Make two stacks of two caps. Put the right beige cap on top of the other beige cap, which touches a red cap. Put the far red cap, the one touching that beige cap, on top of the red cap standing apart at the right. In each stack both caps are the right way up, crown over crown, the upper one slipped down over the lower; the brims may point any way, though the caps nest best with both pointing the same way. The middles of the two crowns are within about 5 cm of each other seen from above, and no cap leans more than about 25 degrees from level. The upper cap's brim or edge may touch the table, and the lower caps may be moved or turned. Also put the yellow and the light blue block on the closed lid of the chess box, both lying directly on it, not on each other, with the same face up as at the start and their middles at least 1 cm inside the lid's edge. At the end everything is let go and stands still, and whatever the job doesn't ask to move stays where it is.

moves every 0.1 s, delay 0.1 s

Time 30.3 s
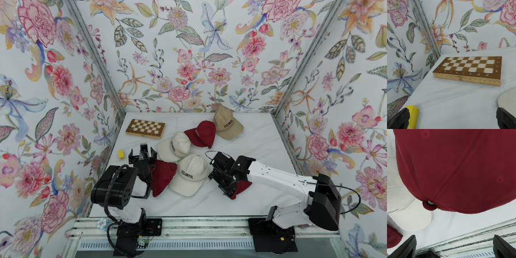C550 R527697323478597507571521432084 L430692377471510595593524526094

R505506495500501496500
R506504497500501496500
R507502498501501496500
R508502498501501496500
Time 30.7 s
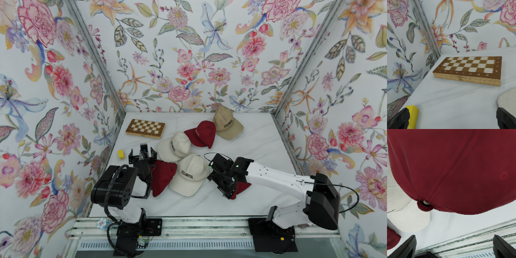C550 R527698322478597506570520432084 L430692377471510595593524526094

R508502498501501496500
R508502497500501496500
R507501497500500497500
R506500497500500497500
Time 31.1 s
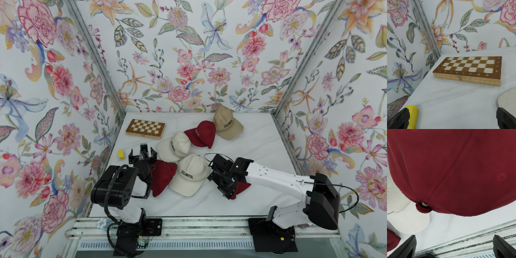C550 R527698322480598507570520431084 L430692377471510595593524526094

R505500498
R504499498
R502499499
hold
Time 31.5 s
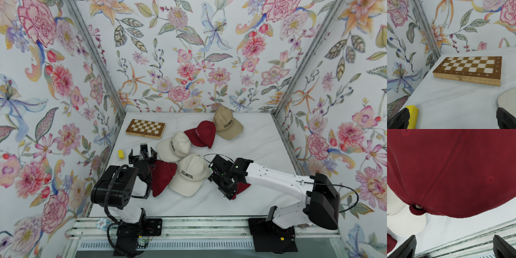C550 R529699322482598507571518431084 L430692377471510595593524526094

hold
hold
hold
hold
hold
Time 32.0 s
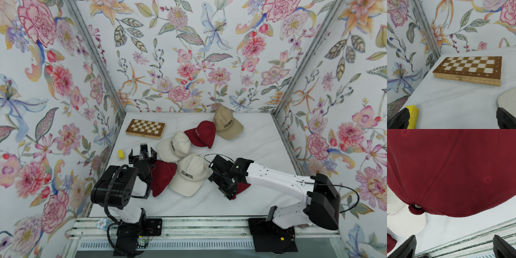C550 R529699322482598507571518431084 L430692377471510595593524526094

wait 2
R498511500
R496522501
R497527503
R496525506
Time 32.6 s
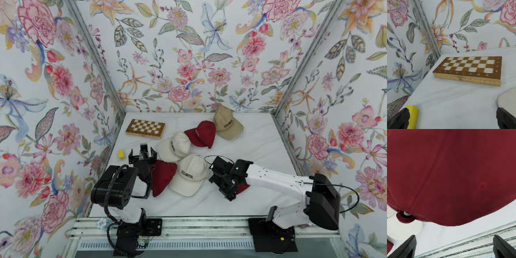C550 R530703321483598506571516431084 L430692377471510595593524526094

R500516512
R504508516
R511503521
R516502522
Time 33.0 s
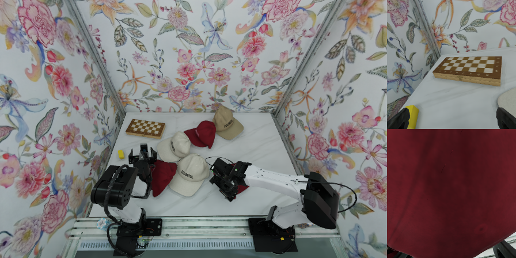C550 R532707324483598507569517430084 L430692377471510595593524526094

R521502522500496502500
R523501521500496502500
R523500521500495502500
R523499520500495502500
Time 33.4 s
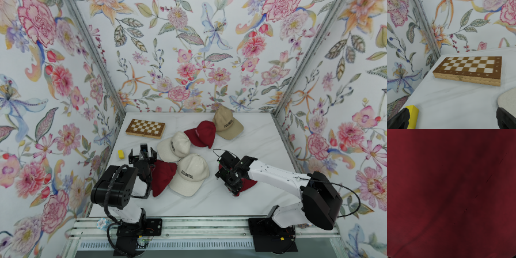C550 R540707331483598508568518429084 L430692377471510595593524526094

R524500520499495501500
R525500520499494501500
R524500520499494501500
R523500520499494501500
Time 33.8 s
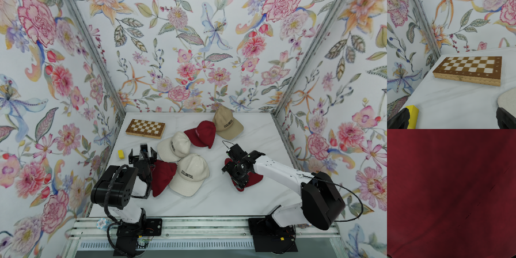C550 R550708338483598508568518429084 L430692377471510595593524526094

R522499522499495502500
R522498524499495502500
R522498525499495502500
R522498525500495502500
